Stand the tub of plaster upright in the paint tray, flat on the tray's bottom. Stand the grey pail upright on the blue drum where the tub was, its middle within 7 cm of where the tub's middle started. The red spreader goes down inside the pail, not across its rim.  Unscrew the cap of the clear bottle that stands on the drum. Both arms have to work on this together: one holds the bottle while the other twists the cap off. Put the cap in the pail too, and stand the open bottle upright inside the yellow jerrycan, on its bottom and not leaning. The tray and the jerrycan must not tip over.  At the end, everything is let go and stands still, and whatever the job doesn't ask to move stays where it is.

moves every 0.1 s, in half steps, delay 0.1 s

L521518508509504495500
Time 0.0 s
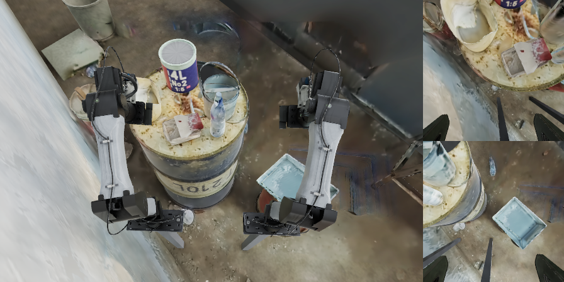C562 R567667358500588547600500500092 L439670366502589546600500496092

L542536513518508491500
L558546518522512488500
L564540519525514484500
L560540526525514482500
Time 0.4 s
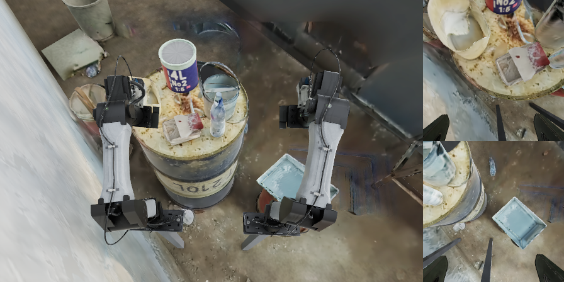C562 R567667358500588547600500500092 L444678370506584554600499491092

L558544530524516480500
L558546530522516479500
L558544530522518479500
L560544528524520480500
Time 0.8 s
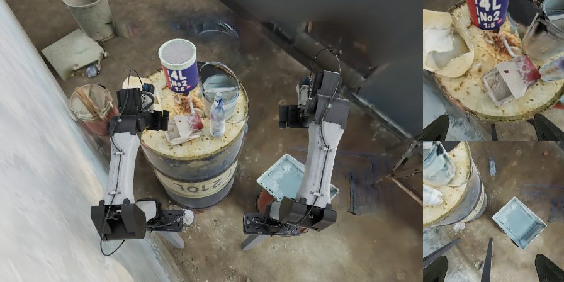C562 R567667358500588547600500500092 L453688378518574565598493482092

L560544526524522480500
L565544521526522478500
L568542517526522478500
L574542508528522478500
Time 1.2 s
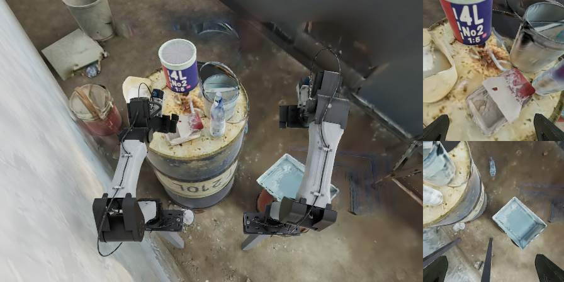C562 R567667358500588547600500500092 L460696384528562573595489472092

L577540501528522476500
L581540489528520478500
L582538481528518478500
L584534471527514482500
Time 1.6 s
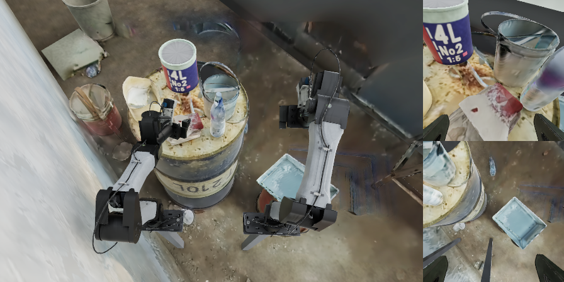C562 R567667358500588547600500500092 L472702385542541581590488459092

L579532466527510484500
L568520469524504488500
L553514476520500491500
L539508484515496494500
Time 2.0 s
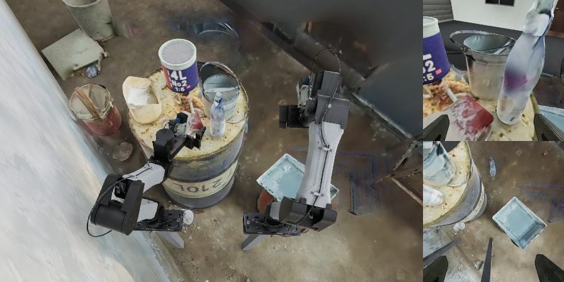C562 R567667358500588547600500500092 L487704379553520582585491447092

L519506493509494497500
L515502494509494497500
L517494497511494498500
L519494495511496498500
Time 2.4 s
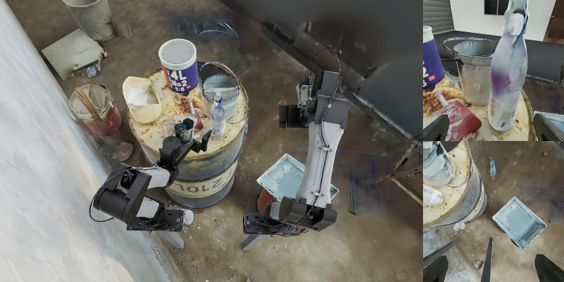C562 R567667358500588547600500500092 L492705377554512583584493447092

L515496494510496500500
L513496496508496499500
L513498496508498499500
L513494496510498500500
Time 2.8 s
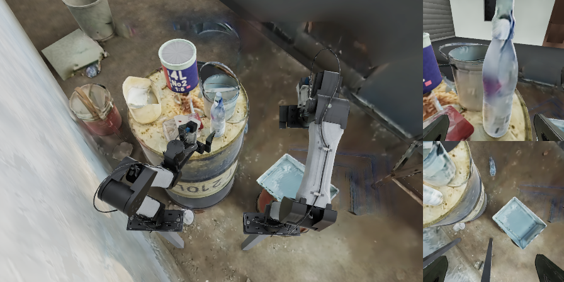C562 R567667358500588547600500500092 L495704376553507584584495447092

L513496496510498502500
L509498495506498503500
L504498499
hold
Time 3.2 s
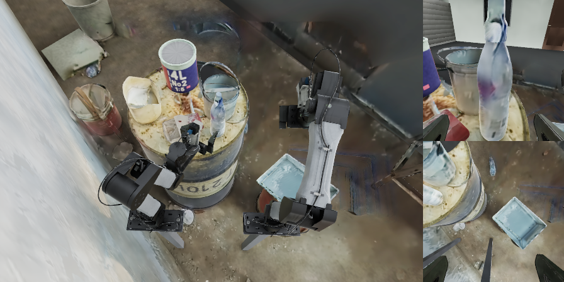C562 R567667358500588547600500500092 L497704375553504584585496447092

L502496500
L502496500
L502496498
L502496500
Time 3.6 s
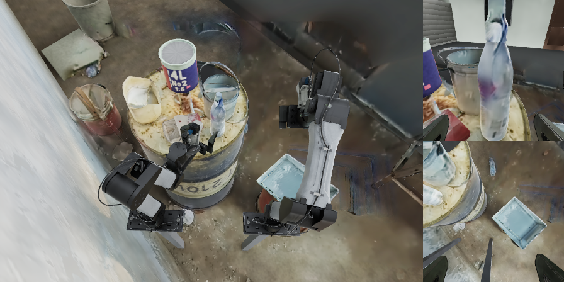C562 R567667358500588547600500500092 L497704375553504585585497447092

L502496500
hold
hold
hold
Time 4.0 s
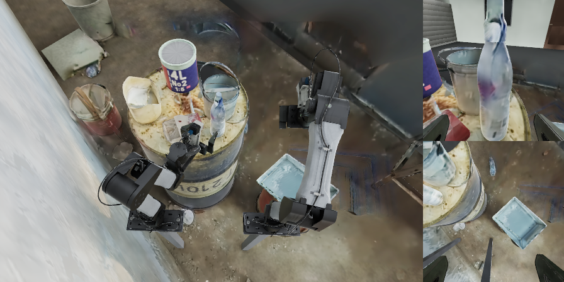C562 R567667358500588547600500500092 L497704375553504585585498447092

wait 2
L515496521
L529496543
L540492561
L543484568505500497500
L543484568505500497500
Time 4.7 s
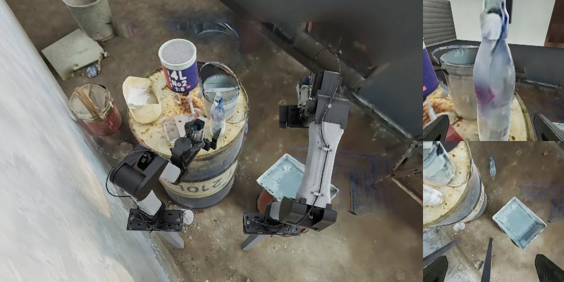C562 R567667358500588547600500500092 L502705381553506585585498447092

L545488568
L534490552
L522494536
L513494520
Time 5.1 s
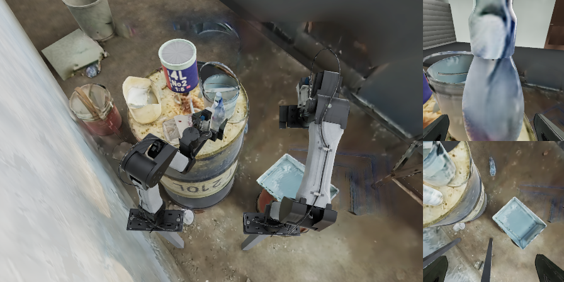C562 R567667358500588547600500500092 L508704390553504585585498447092

L510494516
L506494511502500498493
L506494511502500498493
L506494511502500498491
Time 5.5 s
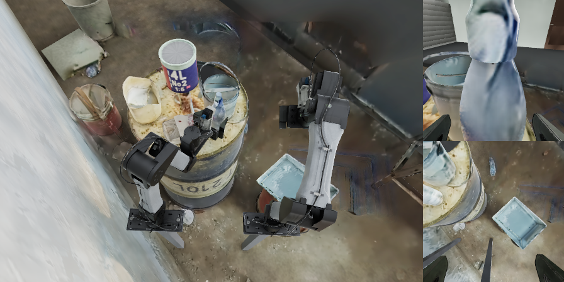C562 R567667358500588547600500500092 L508705391553505585585498447087

L507490509502500498494
L505490509502500498489
L503494505500500500491
L502500502500500500488
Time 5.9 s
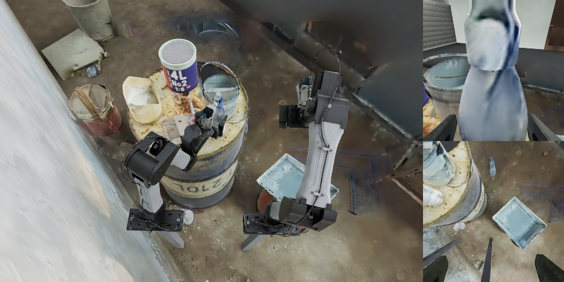C562 R567667358500588547600500500092 L509704392553503585585498447074

L500502502500500500492
L500502500500500500460
L500500500500500500460
L500498500500500500460
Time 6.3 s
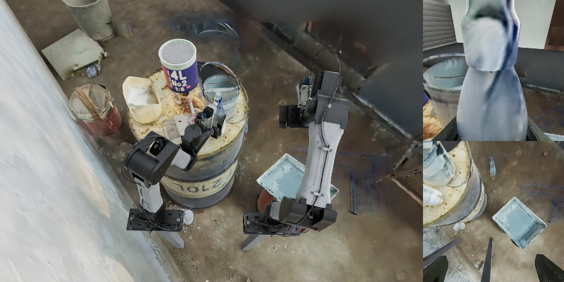C562 R567667358500588547600500500092 L509704392553504585585498447062

L500498500500500500460
L500498500500500500460
L500468500
L500438500
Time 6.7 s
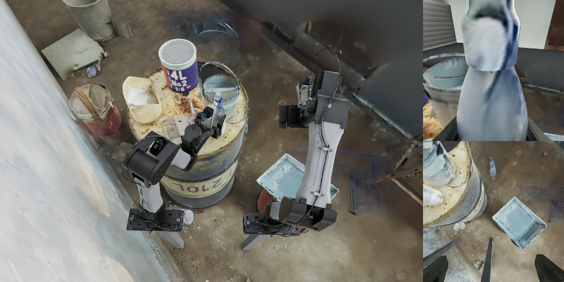C562 R567667358500588547600500500092 L509704393553505585585498447061

L498440498
L497412495509500493490
L498386498512500492490
L500384500516500488490
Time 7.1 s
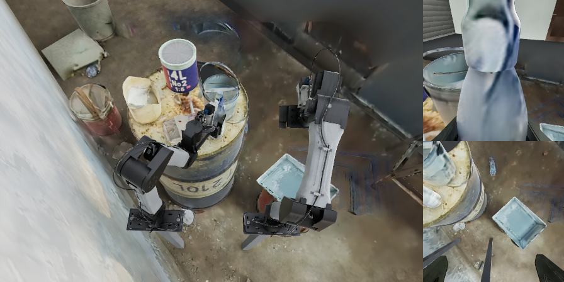C562 R567667358500588547600500500092 L509703392552514584585498447061

R483512507503500507493 L490364498516494476490
R463524514506500515493 L478370496505490468490
R457524513509502518500 L473378493502490466490
R445520511512502522492 L459368501504484462490
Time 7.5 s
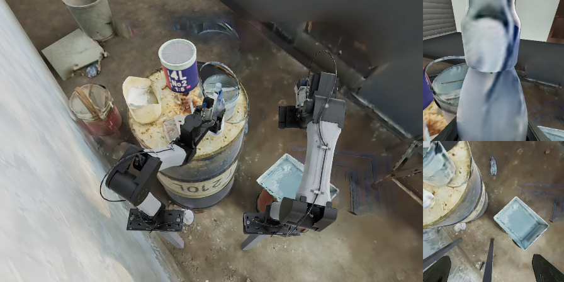C562 R566672360498588547600502500086 L508693392551513585586494449061

R440516510514502525493 L442370507504480462490
R442514509512502526500 L440384506504480466490
R435522512512502528492 L427390512507478471490
R428526516513502533492 L423398513506476477490
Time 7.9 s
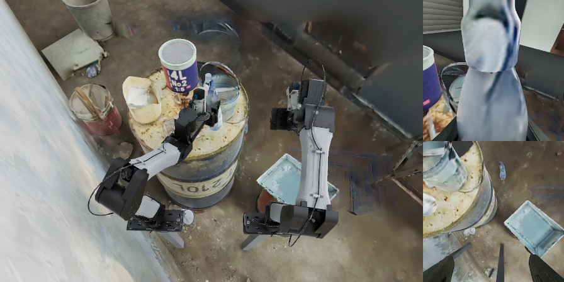C562 R559677362491585552599511500078 L501682393545512588589482457061

R420532515512500535489 L415406514509476483490
R421534513512500536492 L413404514512476486490
R419534511510500538488 L411406512514476490490
R419534511510502538492 L413408510515478494490
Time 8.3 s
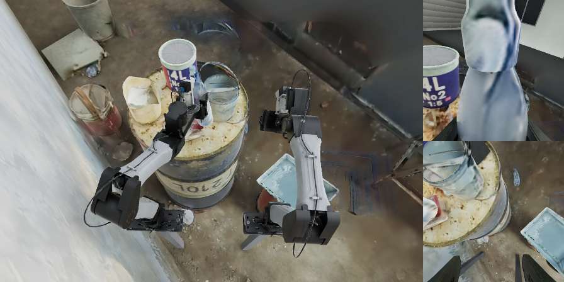C562 R549684367479579558597525502063 L489677397534515593593479470061

R419534511508500538489 L414406508517478497490
R419536509506500537492 L414406508516478501490
R422534507506500537488 L414406504518480503490
R420534507506500537492 L415404502519480505490
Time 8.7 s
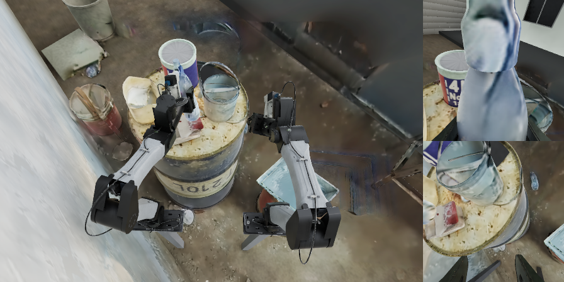C562 R537692371467570563592539504048 L475673400522517596596480482061

R422534505506500537494 L417406498519482507490
R422534505504498537500 L417406496519482509490
R424538506502498537500 L418406494518482511490
R424544508498498536500 L420406493518484511490
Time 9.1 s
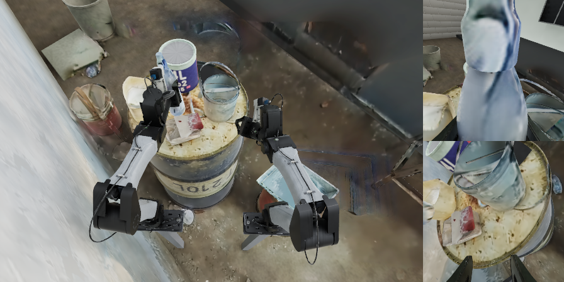C562 R526699374456558568584553509041 L461668403509517598599485494061

R422552505494498536500 L421408489518486511490
R422550503494496536500 L421412487516486511490
R429546502494496534500 L426418484516488511490
R437542500493496531500 L438424484516490511490
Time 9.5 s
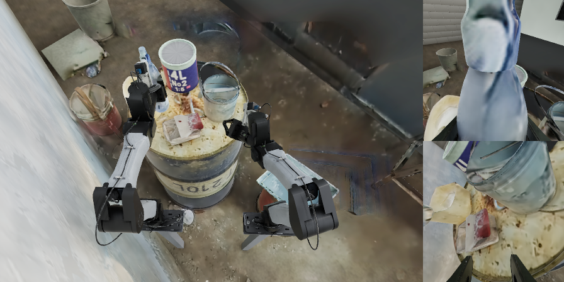C562 R514706377446546570574566513041 L447664404497518598600491505061

R448534497494496525500 L450430482517492509490
R463522494493498519500 L472436483515498507490
R466516494493498515500 L477440482515498505490
R468512497498498514500 L477440482515498505490
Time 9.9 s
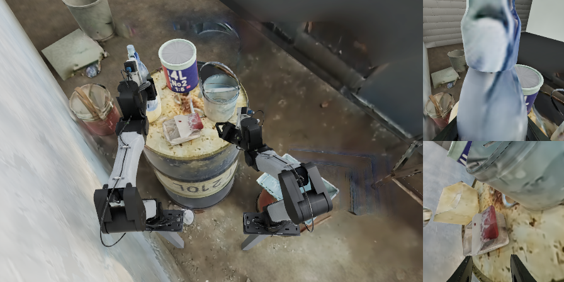C562 R507711378440540569565575513041 L438662404491518598599495510061

R470514497498496514500 L475442482515498505490
R474516496496498512500 L479442482515498505490
R476512496496498510500 L483444483515498505490
R474510496496498510500 L485444483515500505490
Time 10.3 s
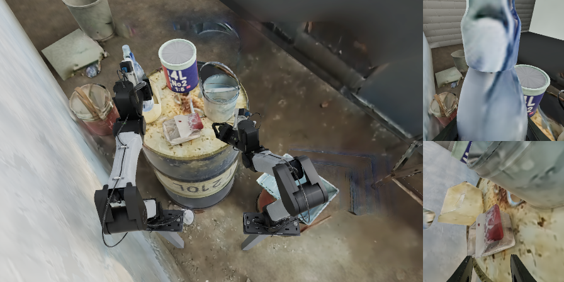C562 R504713379438536569561578514041 L435662403488518598599496513061

R476510496498498510500 L483444483515500505490
R478510496499498508500 L482446485515498505490
R485508495497498506500 L490446484515500505490
R488504496 L494446485516502503490
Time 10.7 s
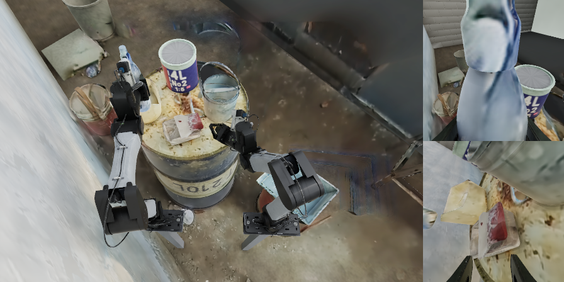C562 R502715379436534568558580515041 L432662403486518598599497514061

R490498496 L496446485516502503490
R490498496 L498446486516502503490
R490498496 L500446486516502503490
R490498496 L500446486516502503490
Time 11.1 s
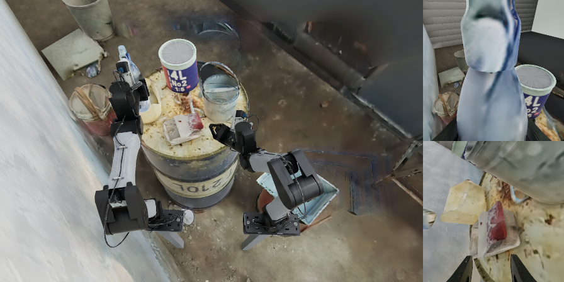C562 R501715379435534568558581514041 L432662403487517598599497514061

R494500497 L500450488514502502490
L500460490510500502490
L501476496
L500492500
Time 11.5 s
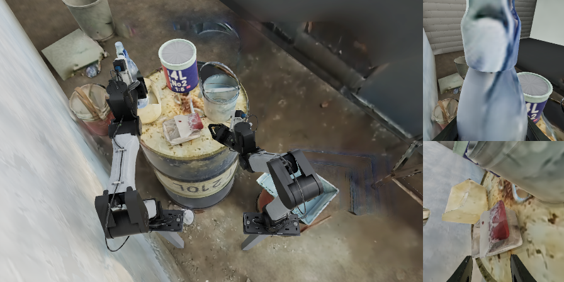C562 R501715379435534568557581514041 L432656401487511599599497513061

hold
L500504502
L500504502
L500504502
L500504502
L500504502
L500504502
L500504502
L500504502
L500504502
R495512503492504513500 L500504502
R492524509486506526500 L498504502
R492540509474508534500 L498504502
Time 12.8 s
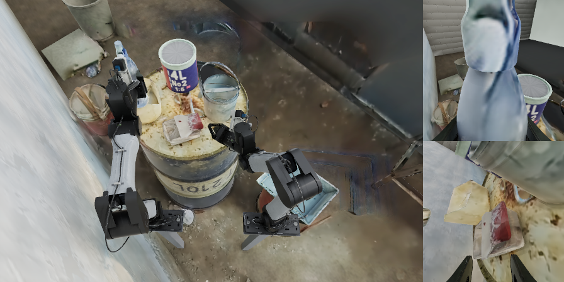C562 R500715379434531569554583515041 L432655401487511599599497513061

R493546507467508539500
R491542507467508541500
R492540509468508543500
R493542507466508543500
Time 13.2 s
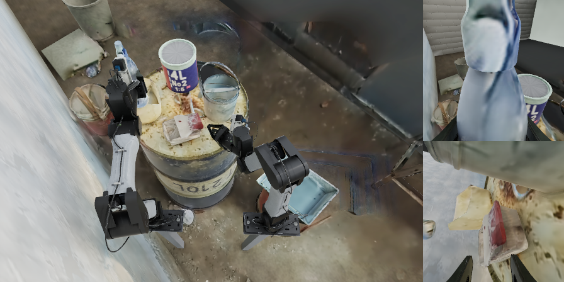C562 R498721382432525569537593503041 L432655401487511599599497513061

R493544507464508543500
R485532516472506532500
R476518524483502519500
R461496540494500511500
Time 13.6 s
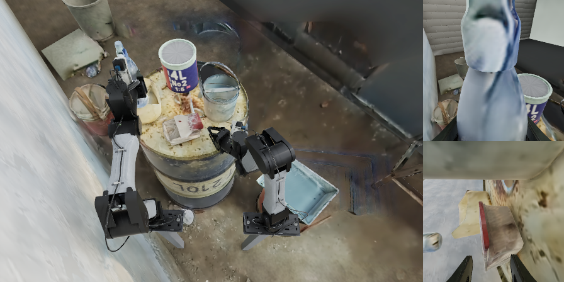C562 R497729382432523569519597487041 L432655401487511599599497513061

R451478553503500507500
R464480543503500505494
R481486529502502502494
R494492521502504502492
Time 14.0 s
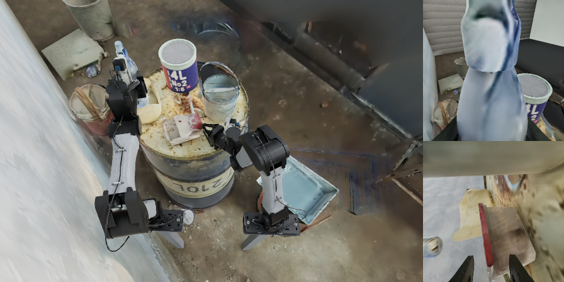C562 R491728387429522567516598485036 L432655401487511599599497513061

R495490519502502500495
R495490517504502501488
R493486519504502501489
R496480513504502501474
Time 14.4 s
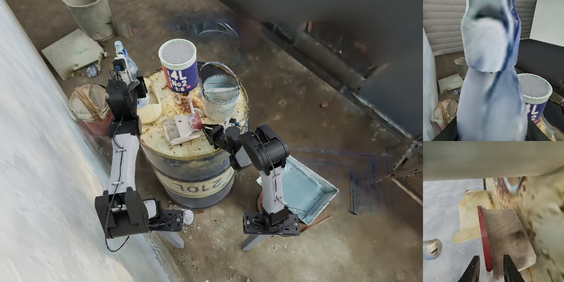C562 R491728388430522568516598485024 L432655401487511599599497513061

R499476508502500500479
R500466502502500500493
R500458500500500500493
R489424490502500500493
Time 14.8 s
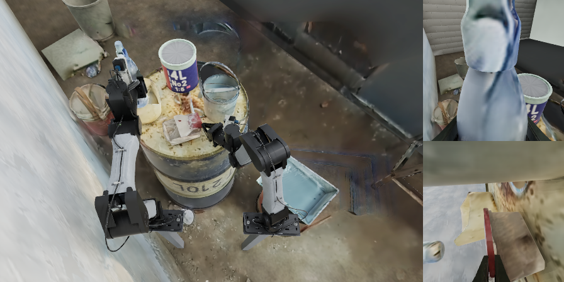C562 R491726389430522568516597485008 L432655401487511599599497513061

R477392482
R480362476522506504494
R489346478537512506494
R503358492538514490495
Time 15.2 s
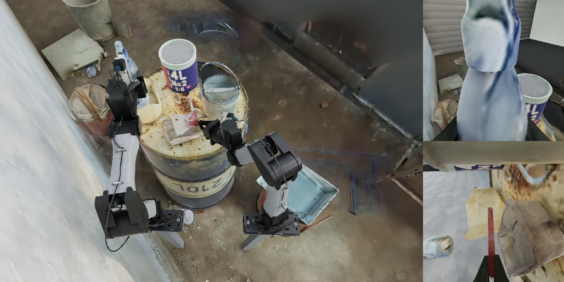C562 R487714386431522569517598486007 L432655401487511599599497513061

R514382502533514473495
R512388516533510463495
R506372523539506462495
R506372527541502460495
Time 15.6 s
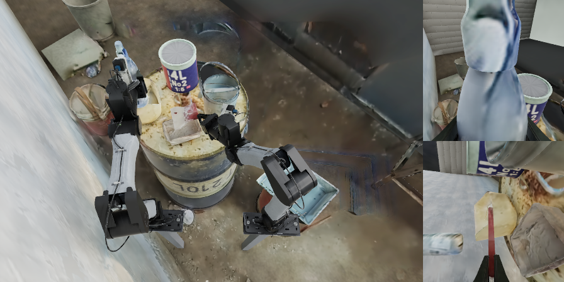C562 R487701386438526574531595493007 L432655401487511599599497513061

R506380527539500458495
R508388528536500455495
R512388528536498455495
R515386531536498455495
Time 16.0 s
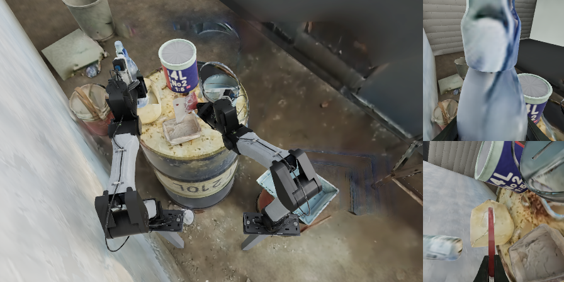C562 R488689391445534576556583503007 L432655401487511599599497513061

R518386536534496455495
R524394540532498453495
R529406547530498452495
R534428552527500450495
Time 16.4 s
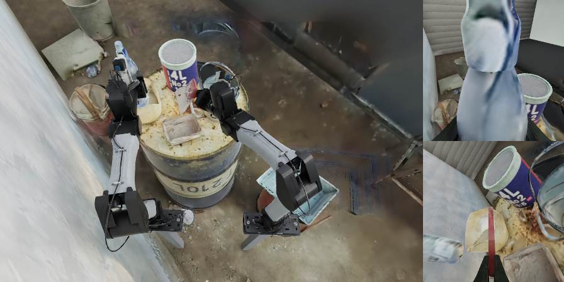C562 R488676394449538578571569513007 L432655401487511599599497513061

R543442558523502449495
R550446563519504448495
R552446563519504448495
R558452566515506448495
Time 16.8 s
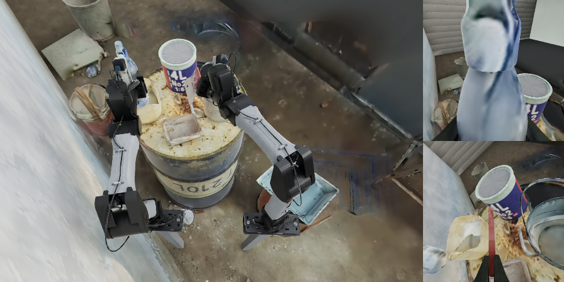C562 R492669402460545580586548517006 L432655401487511599599497513061

R560462565513506447495
R549470549512504464495
R548480542508506467495
R547486536503506468495
